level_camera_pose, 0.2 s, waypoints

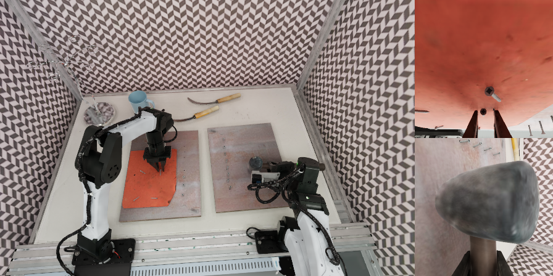R 226 737 351, -29 58 76, 0 -79 61, 24. L -196 811 378, 2 92 -38, 100 1 8, 17. Camera 847, -1 84 54, 100 1 0
R557684338471558576500421561024 L451703345502592462600501508017

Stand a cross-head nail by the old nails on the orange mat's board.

R557684338471558576500421561000 L450703345502592462600501508016
